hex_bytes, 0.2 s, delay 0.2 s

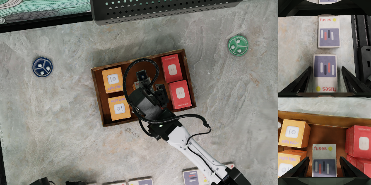R 23 1196 57, -16 86 49, 95 -1 32, 77. L -188 1251 -311, 53 85 8, 14 0 -99, 77. Camera 1273, 0 100 4, 100 0 0

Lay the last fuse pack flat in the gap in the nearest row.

80080080080080080031F87F7BE7AF82A7F27B927B
